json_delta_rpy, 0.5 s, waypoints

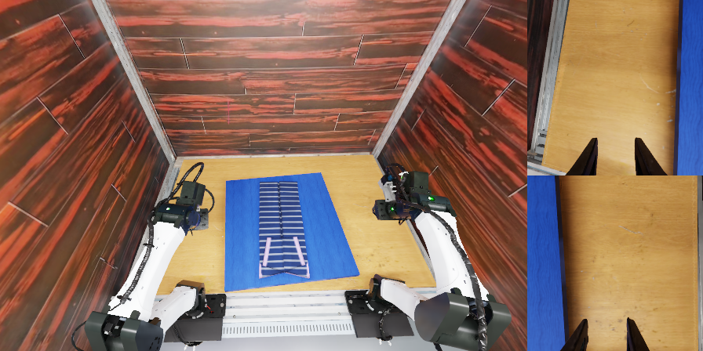R 251 -345 205, 49 0 -87, 0 -100 0, 33. L 233 317 198, 45 21 -87, 14 -98 -17, 33. Camera -147 73 867, 66 -1 -75, -2 -100 -1

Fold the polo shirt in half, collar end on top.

{"right": {"position": {"x": 0.1, "y": 0.0, "z": 0.1}, "rotation": {"roll": 0.0, "pitch": -0.1, "yaw": 0.0}, "grip": 0.37}, "left": {"position": {"x": 13.6, "y": 21.8, "z": 3.6}, "rotation": {"roll": -9.5, "pitch": -1.8, "yaw": -7.3}, "grip": 0.37}}
